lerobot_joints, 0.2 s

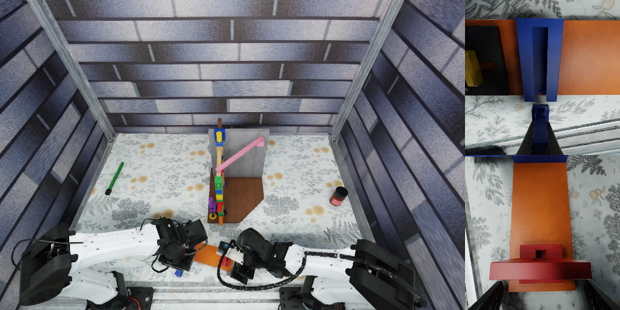R joints 61 70 19 -4 -7 -11, 114 -57 15, 17 56 -81, 96 -28 1, 86. L joints -62 81 45 -54 0 -45, 100 118 36, -1 0 -100, -29 -96 0, 10. Camera -122 -53 875, 64 0 -77, 0 -100 0
{"right_j1.pos": 61.0, "right_j2.pos": 69.8, "right_j3.pos": 19.5, "right_j4.pos": -3.9, "right_j5.pos": -6.6, "right_j6.pos": -11.1, "right_grip.pos": 91, "left_j1.pos": -61.5, "left_j2.pos": 81.0, "left_j3.pos": 45.2, "left_j4.pos": -54.2, "left_j5.pos": 0.3, "left_j6.pos": -45.1, "left_grip.pos": 10}

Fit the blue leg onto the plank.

{"right_j1.pos": 61.3, "right_j2.pos": 71.0, "right_j3.pos": 19.3, "right_j4.pos": -1.4, "right_j5.pos": -6.7, "right_j6.pos": -11.2, "right_grip.pos": 91, "left_j1.pos": -61.5, "left_j2.pos": 81.0, "left_j3.pos": 45.2, "left_j4.pos": -54.2, "left_j5.pos": 0.3, "left_j6.pos": -45.1, "left_grip.pos": 0}
